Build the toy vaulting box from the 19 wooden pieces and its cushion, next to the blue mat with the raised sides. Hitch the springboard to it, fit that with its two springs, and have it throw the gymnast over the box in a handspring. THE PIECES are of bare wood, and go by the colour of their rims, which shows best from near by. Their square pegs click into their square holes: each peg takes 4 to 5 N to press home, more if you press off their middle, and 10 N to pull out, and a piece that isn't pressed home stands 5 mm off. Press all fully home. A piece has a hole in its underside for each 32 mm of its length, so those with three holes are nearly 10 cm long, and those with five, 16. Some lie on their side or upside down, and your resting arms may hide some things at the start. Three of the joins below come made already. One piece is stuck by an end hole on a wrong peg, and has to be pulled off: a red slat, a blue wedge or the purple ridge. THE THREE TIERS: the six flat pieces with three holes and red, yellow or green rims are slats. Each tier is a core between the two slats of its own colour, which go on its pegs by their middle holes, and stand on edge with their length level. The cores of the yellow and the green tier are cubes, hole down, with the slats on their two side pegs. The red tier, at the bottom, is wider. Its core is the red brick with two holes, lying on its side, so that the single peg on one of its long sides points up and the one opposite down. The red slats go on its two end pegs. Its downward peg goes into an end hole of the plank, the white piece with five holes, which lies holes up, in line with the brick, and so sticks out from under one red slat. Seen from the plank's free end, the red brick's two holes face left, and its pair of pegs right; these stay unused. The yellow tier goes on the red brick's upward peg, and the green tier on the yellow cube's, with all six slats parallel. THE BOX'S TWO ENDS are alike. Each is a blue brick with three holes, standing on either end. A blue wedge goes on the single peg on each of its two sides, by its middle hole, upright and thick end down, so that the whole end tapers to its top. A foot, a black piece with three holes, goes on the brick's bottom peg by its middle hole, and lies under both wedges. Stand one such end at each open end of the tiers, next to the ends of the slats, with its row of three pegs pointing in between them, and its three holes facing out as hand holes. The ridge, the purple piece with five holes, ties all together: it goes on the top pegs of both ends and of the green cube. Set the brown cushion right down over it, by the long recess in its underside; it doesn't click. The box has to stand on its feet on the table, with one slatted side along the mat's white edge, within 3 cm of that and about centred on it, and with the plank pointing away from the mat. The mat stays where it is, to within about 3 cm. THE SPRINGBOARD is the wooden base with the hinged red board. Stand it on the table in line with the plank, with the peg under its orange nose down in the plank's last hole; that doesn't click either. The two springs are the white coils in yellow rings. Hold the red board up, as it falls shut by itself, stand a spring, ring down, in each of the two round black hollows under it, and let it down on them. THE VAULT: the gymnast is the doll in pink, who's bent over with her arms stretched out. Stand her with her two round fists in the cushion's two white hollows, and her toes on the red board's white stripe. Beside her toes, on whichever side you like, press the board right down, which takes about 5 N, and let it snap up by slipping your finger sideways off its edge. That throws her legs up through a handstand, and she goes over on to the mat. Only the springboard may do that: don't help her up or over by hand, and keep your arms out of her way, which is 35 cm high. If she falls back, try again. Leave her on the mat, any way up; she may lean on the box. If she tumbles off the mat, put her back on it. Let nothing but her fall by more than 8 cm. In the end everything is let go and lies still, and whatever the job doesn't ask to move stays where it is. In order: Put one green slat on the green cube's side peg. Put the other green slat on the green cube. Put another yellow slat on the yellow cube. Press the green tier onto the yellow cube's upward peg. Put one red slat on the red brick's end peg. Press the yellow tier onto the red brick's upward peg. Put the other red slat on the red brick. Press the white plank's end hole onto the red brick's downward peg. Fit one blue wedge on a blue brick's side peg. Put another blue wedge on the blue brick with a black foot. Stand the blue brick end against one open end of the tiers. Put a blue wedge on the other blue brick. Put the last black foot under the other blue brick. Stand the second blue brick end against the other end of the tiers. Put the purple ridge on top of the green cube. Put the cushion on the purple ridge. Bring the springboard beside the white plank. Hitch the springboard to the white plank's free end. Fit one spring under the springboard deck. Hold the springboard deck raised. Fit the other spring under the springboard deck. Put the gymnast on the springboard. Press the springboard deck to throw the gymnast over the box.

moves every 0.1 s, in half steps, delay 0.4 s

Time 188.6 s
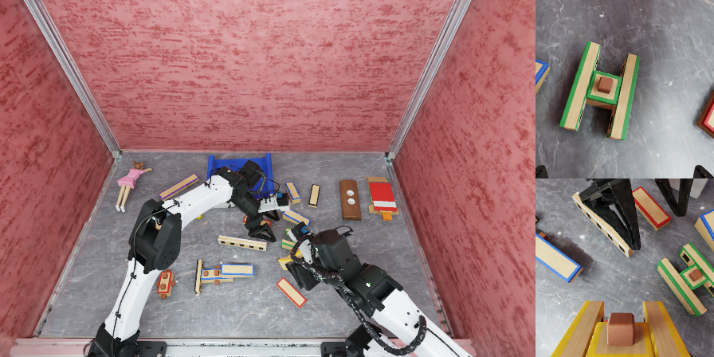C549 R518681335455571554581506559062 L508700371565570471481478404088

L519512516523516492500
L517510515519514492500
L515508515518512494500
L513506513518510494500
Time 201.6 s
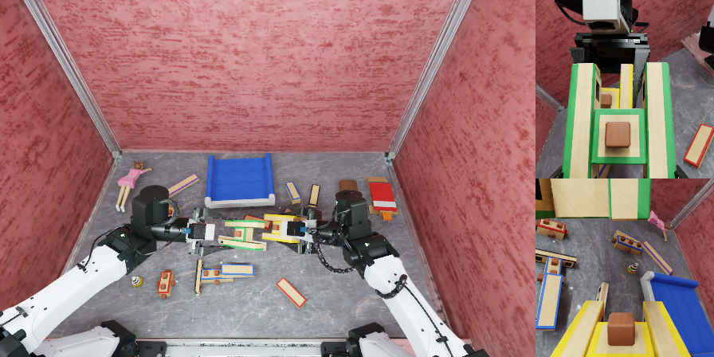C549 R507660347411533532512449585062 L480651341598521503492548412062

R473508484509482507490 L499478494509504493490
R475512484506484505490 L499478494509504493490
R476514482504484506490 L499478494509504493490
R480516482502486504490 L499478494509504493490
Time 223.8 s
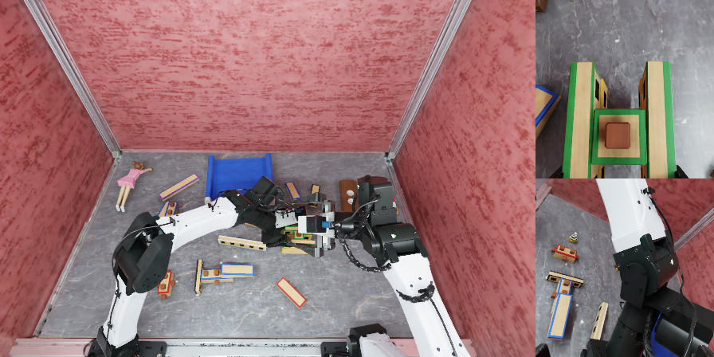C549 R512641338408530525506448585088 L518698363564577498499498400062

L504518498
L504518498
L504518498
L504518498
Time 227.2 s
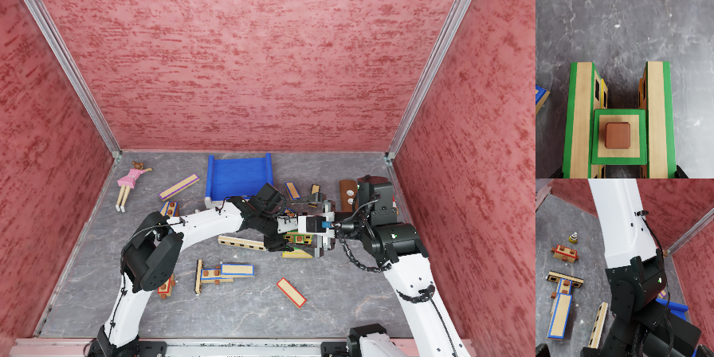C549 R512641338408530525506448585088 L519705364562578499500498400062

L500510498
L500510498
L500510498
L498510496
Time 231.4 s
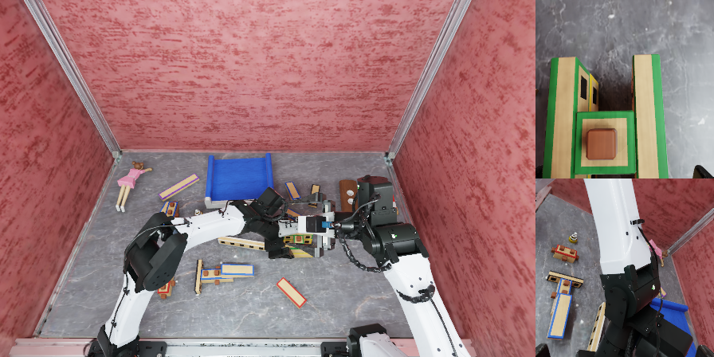C549 R512641338408530525506448585088 L519709363560580498498499400088

L433384494498486496500
L427396486494482499500
R499506510498502498468 L420416481488472503500
R498512518494502497468 L412436475485464507500
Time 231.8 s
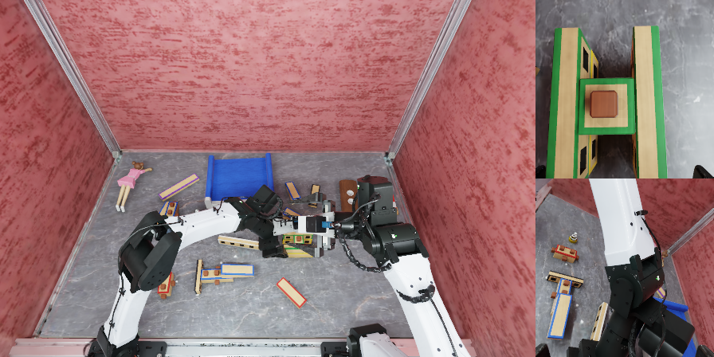C549 R512641338408530525506448585088 L512705363558582499500498400088

R498514518494504497483 L428452478487466507500
R493530537485508493500 L428458478487462507500
R490544549479512488500 L424462478487456509500
R486558565471516484500 L418466475487454509500
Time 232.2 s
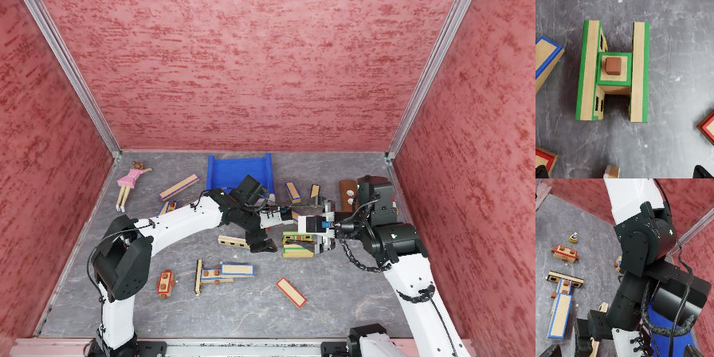C549 R512641338408530524506448585057 L501694360556583501510495401088

R486566575470518482500 L420464479489452509500
R488560571474520482500 L432466484492458505500
R488560571476520482500 L435472486492458505500
R488560571478522482500 L432478484492458505500
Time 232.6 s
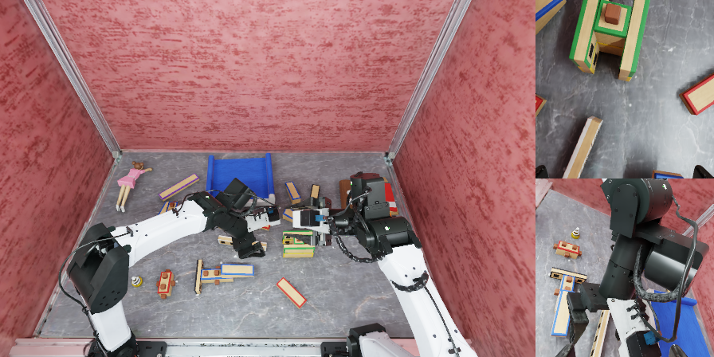C549 R510646343410537523506457590057 L491693355549587503526489404088

R488560569480520482500 L434478484493458507500
R488568569480520480500 L434478484494458504469
R486570569480522480500 L434478484494458504469
R486570569480522480500 L430482482494458504483
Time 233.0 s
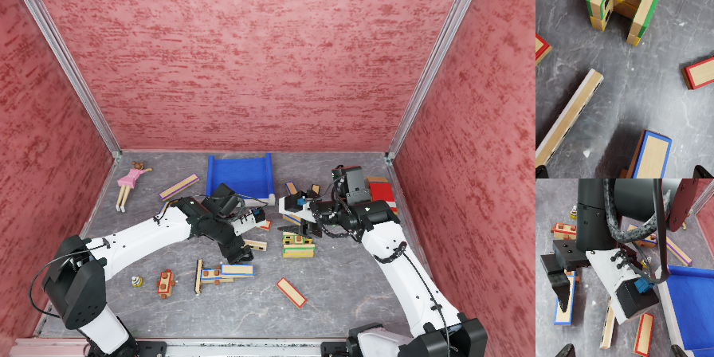C549 R507656352416549523509471595057 L481692351544590508543486411088

R488574569480522478500 L430482484494458504500
R488574569482522477500 L432484482496458504500
R488576569484520477500 L432486482497458506500
R492556551489516483500 L449486488496468504500
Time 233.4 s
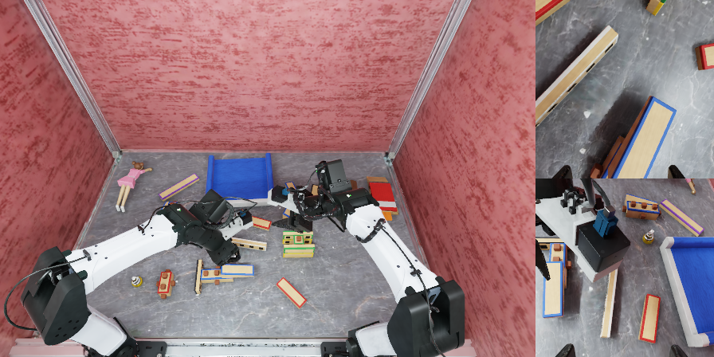C549 R504666360423560522514483597057 L472692348538592511558486420058

R494558551490516483500 L449486488496466504500
R494562551490516481500 L443490487496464504500
R489576559486516479500 L432492478496462504500
R492564545489514483500 L446488485498468502500
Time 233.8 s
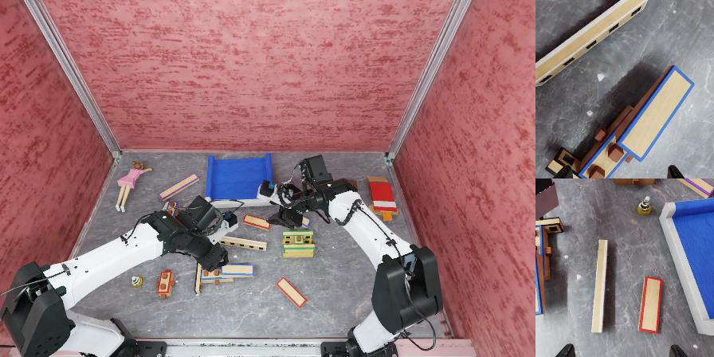C549 R502677369432571520520491598057 L463692344532594515571486431058

R495570539489514483500 L448488484500468502500
R497572536490514483500 L446492485498466504500
R492584545490514481500 L434496480499462506500
R495572535493512485500 L446492485498468504500
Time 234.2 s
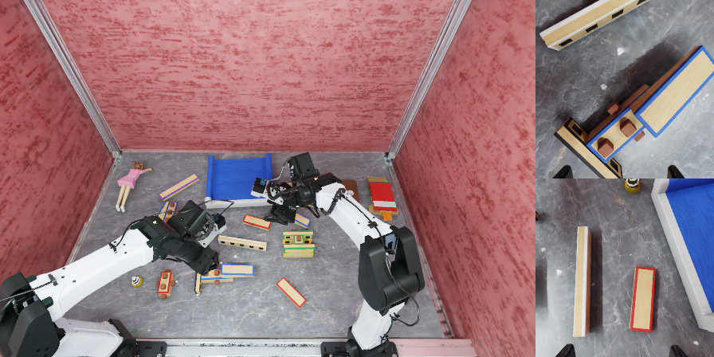C549 R499686376440578519526496597057 L456693341527595517580487441058

R498572528493510487500 L438496479499462506500
R500566526497510488500 L425500472499454506500
R498552526499508490500 L434500476499460506500
R500548520499506492500 L427500472499456506500
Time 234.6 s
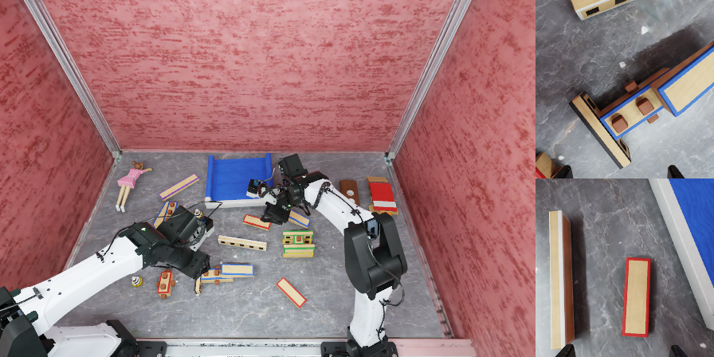C549 R498696380448584517530499595057 L449693338523596519587489452058

R501540516 L425504470499452508500
R501528514 L435506473499460508500
R501524510 L435510471499460508500
R503524506 L440512475501462508500
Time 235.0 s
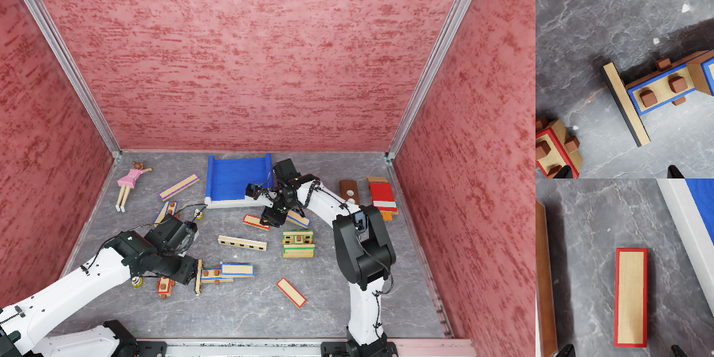C549 R498704382452586516533501594057 L441694335517596521594491467058

R502526504 L437516471499460508500
R504524502 L452508478501468506500
R504518498 L461508485500472504500
R504512496 L465510487502476504500
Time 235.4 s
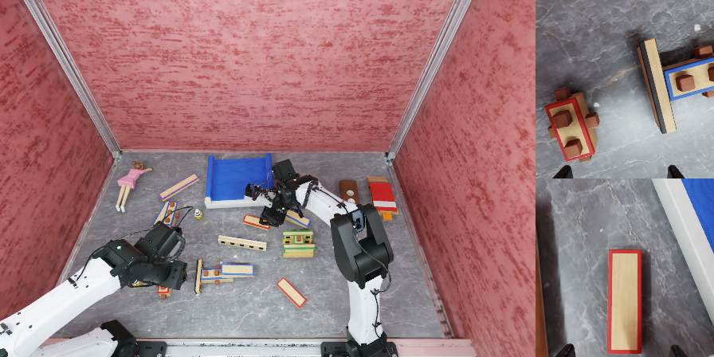C549 R497704383452586518534499594057 L433697331509597523598494483058

R504510496 L467512487502478504500
R504510496 L471510490502482504500
R504512496 L475506494502482502500
R504512496 L480502498502484502500
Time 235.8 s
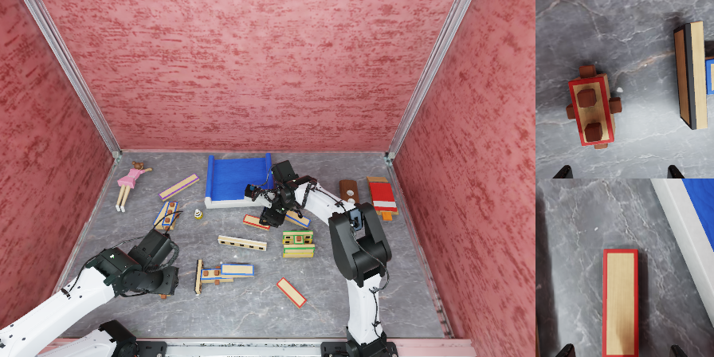C549 R497706384453586519534499594057 L428700327504597523600497494058

R504510496 L484504499504486502500
R504510496 L486506499504488502500
R504510496 L486510499504490502500
R504510496 L488504501506490499500
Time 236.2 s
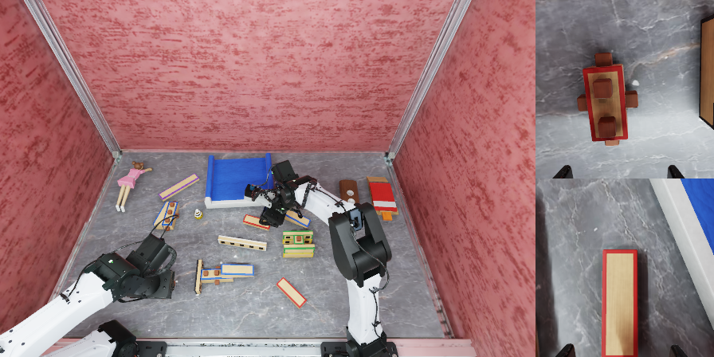C549 R497706384453586519534498594057 L425702326502598522600498499058

R504510496 L490496503506492499500
R504510496 L492492505506492499500
R504510496 L492492505504492500500
R504510496 L490492505504492500500
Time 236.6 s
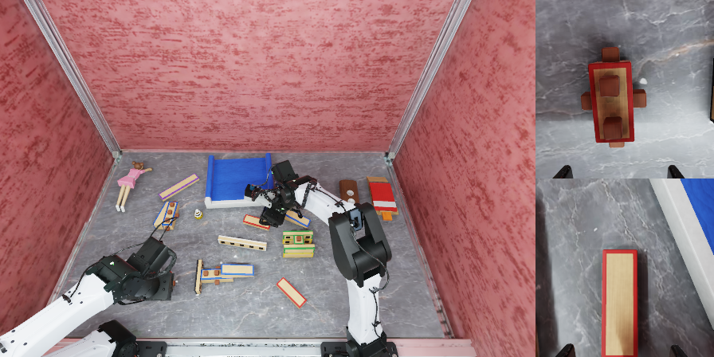C549 R497706384453586519534498594057 L424705325501598521600499501058

R504510496 L490492503504492500500
R502508496 L490492503504492500500
R502504498 L492492503504492500500
L492492503504492500500
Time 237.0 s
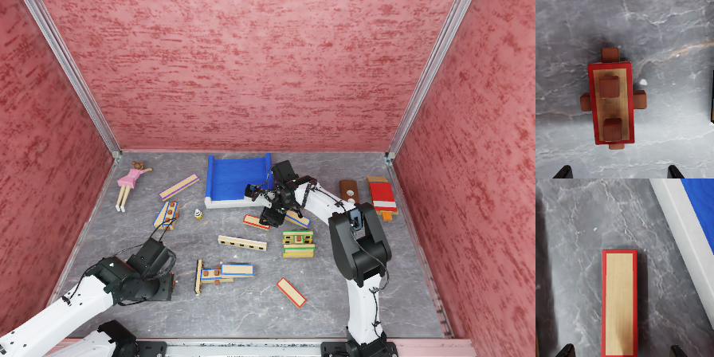C549 R497706384453586519535499594057 L424705325501597522600499501058

L492492503504492500500
L492492501504492500500
L492492501504492502500
L492494501502494502500
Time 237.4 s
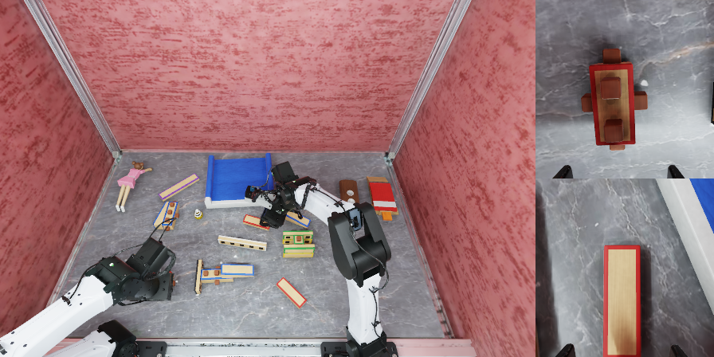C549 R498707383454587518535499594057 L424705325501597522600498501058

L492496501
L492496501
L494494501
L494494501
L494494501
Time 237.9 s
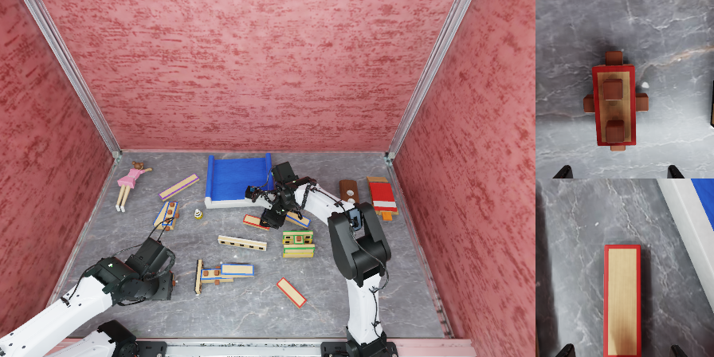C549 R498707383454587518535499594057 L424704326501597524600498503058

L494494501
L494494501
L494494499
L496496498
L496496500
L498496502
L498496502
L500496500
